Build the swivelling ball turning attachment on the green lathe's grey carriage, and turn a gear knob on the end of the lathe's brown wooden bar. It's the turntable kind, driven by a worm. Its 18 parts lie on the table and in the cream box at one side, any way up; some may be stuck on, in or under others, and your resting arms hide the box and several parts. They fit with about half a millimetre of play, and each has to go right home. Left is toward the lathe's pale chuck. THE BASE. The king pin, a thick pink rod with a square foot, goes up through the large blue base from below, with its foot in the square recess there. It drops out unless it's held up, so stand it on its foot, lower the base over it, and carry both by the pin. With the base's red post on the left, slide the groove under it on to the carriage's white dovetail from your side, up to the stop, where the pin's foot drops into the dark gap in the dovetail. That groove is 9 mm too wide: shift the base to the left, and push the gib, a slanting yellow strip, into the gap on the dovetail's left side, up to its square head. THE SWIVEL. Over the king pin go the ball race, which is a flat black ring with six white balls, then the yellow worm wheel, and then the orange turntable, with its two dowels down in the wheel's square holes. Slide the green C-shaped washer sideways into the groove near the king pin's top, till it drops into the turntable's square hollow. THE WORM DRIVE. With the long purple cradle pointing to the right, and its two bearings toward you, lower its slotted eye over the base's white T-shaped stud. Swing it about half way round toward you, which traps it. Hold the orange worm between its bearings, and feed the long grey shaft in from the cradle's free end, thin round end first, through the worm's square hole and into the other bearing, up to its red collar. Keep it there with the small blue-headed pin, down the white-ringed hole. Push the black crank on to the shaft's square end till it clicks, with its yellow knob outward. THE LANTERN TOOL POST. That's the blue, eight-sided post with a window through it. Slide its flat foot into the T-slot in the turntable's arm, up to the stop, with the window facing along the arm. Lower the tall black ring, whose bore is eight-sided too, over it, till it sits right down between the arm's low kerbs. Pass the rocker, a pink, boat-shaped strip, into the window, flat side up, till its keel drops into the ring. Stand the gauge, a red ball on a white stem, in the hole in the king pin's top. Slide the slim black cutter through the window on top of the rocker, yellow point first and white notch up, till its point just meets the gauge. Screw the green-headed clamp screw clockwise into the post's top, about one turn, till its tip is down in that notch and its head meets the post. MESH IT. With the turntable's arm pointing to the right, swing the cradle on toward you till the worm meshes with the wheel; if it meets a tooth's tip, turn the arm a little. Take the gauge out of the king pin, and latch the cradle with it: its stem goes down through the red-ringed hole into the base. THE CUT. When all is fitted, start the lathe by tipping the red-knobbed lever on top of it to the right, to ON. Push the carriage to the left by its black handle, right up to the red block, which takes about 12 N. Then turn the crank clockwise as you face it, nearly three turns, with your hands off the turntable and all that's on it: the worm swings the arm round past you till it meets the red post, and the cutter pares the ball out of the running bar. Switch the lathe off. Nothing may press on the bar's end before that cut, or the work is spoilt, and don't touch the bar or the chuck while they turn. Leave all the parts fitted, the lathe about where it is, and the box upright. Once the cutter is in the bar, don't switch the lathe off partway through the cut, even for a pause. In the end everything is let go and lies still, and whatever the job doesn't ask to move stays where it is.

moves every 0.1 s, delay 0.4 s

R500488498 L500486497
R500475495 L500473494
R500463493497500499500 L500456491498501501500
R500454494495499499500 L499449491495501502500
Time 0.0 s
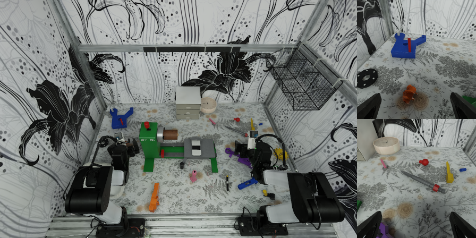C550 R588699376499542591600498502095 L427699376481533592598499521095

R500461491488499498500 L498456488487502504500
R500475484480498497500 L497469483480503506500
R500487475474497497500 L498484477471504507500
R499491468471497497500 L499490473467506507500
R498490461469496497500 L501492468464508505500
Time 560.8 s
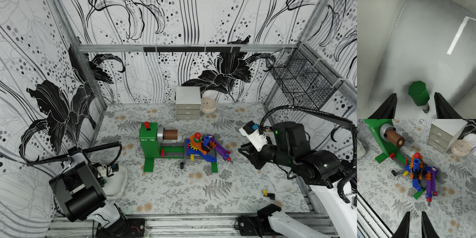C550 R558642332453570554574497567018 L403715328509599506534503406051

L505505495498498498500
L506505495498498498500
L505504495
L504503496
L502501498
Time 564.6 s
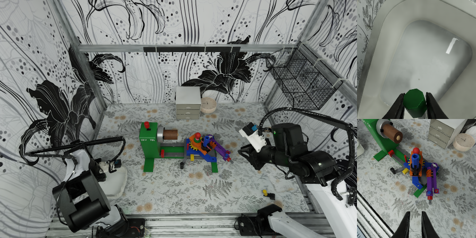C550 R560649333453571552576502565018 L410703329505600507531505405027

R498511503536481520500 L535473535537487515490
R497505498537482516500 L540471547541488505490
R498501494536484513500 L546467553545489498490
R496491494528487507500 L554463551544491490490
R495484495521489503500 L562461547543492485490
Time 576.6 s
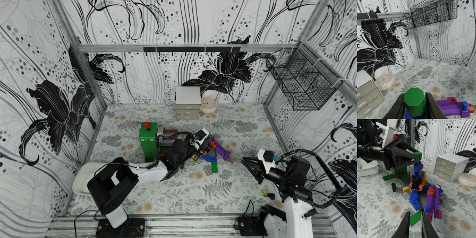C550 R568669334422518560560497580018 L533664362578501562561521423026

L502502496502527503490
L501502496502527503490
L500502497502520503490
L499502497502512503490
L499501498502505502490
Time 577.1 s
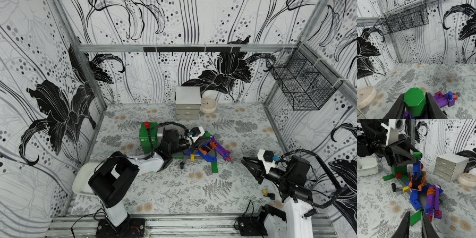C550 R568669334422518560560497580018 L533664361594501533532522408026

L499501500501502502490
hold
L499501501
L499501501
L499501502
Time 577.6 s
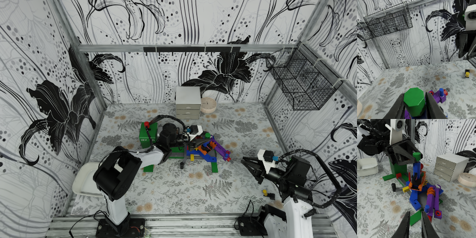C550 R568669334422518560560497580018 L533664360599501516515523404026

L499501502
L499501502
L499501501
L499501501
L499501501
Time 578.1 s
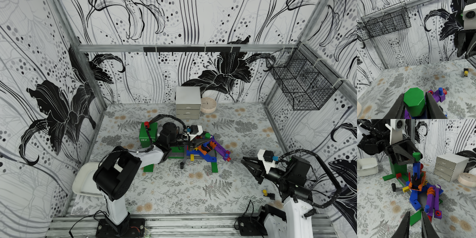C550 R568669334422518560560497580018 L533664360599502514513524404026

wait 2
L500500499
L500500499500500500529
L500500499500500500529
L500497499501500499522
L502487497505501496500
L503484497506501495500
L503484497506501496500
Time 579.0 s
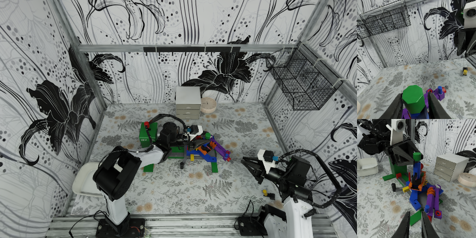C550 R568669334422518560560497580018 L532666361599505514513522403043

L502486498505501496500
L501489499504500497500
L501489499502497499500
L501491499500493501500
L501492499497484504500
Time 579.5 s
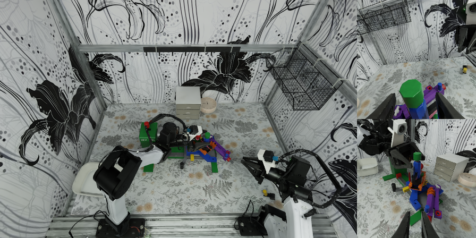C550 R568669334422518560560497580018 L532667361599506514513521403054

L499491499494475506500
L497493502490464509500
L494498507486454511500
L490505512480445512500
L485512516476438512500
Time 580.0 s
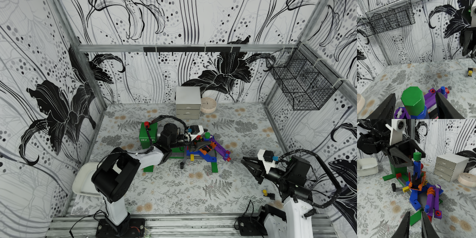C550 R568669334422518560560497580018 L533664360597505522520523405054

L481511519474433510500
L476511517474431508500
L473517514474433506500
L467527511474435506500
L462531507477442506500
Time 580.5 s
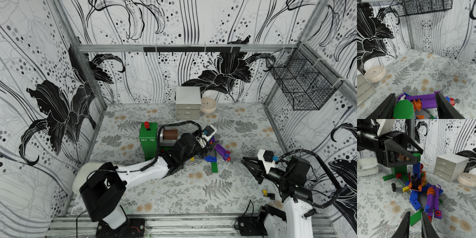C550 R568669334422518560560497580018 L538661358578519560559515420054

L460529501481449506500
L461526496486461506500
L463528491488471509500
L466528490490481511500
L473528491491489513500
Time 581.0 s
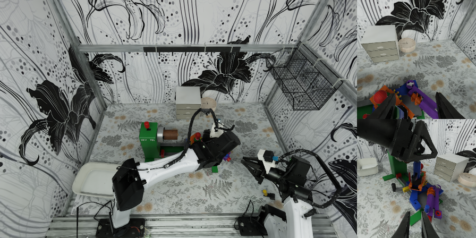C550 R568669334422518560560497580018 L542658363523542588597496476054

L478527491492494513500
L484525493493497512500
L489520494494498509500
L491515495496498508500
L493512496496499506500
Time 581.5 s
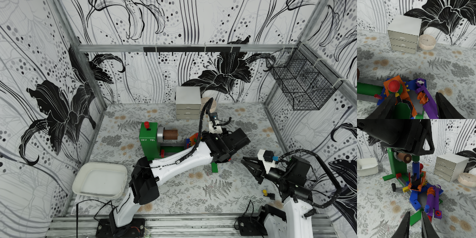C550 R568669334422518560560497580018 L535658364495550586599490511054

L495507497498500505500
L497501498
L499498499
L500498499
L500498500
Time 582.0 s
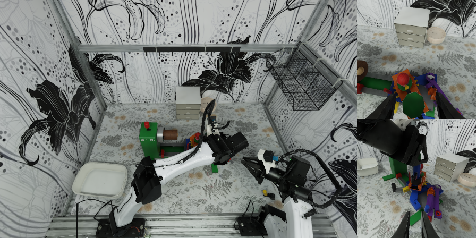C550 R568669334422518560560497580018 L533664363489554583599498514054

L500498500
L500498500
L500497501
L500496501
L500496501
L500496501
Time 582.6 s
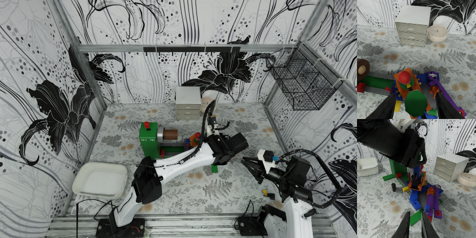C550 R568669334422518560560497580018 L532665362488555583599501514054

L500496500
L500496500
L499497500
L500497500
L499497500
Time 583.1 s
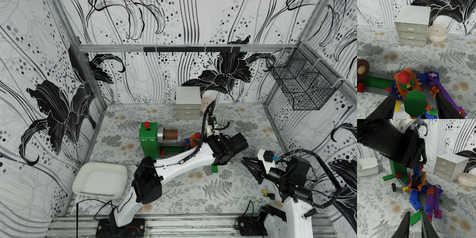C550 R568669334422518560560497580018 L532665363488555583599501514054

L499497500
L499496500
L499496500
L499496500
L499496500
L499496500
L499496500
L500496500
L500497500
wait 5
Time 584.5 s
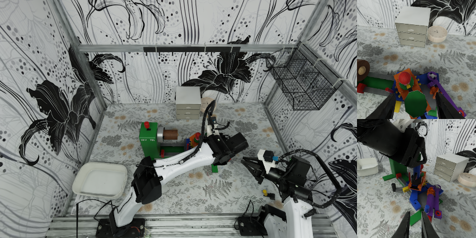C550 R568669334422518560560497580018 L532665363488554583599501514054

hold
hold
L500501500500500499460
L500501500500500499460
L500501500500500500474
L500501500500500500486
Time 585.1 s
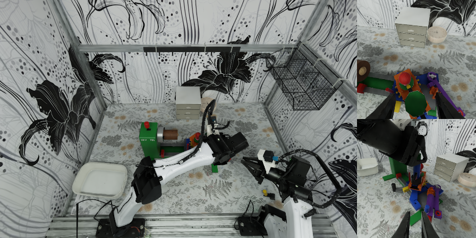C550 R568669334422518560560497580018 L532664363488554583599500514054

L500501500500500500486
L500501500500500499486
L500502501500508500490
L501503501500516500490
L502502501499522500490
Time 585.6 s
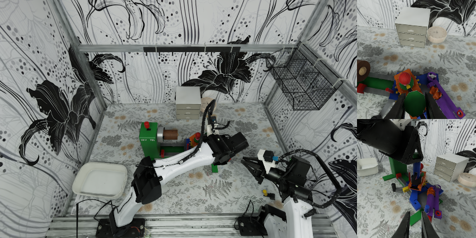C550 R568669334422518560560497580018 L532664363488554583599500514025

L508503502499526500490
L512503506499528499490
L513503506499530499490
L514503506499531500490
L514503505499531500490
L514503504500531500490
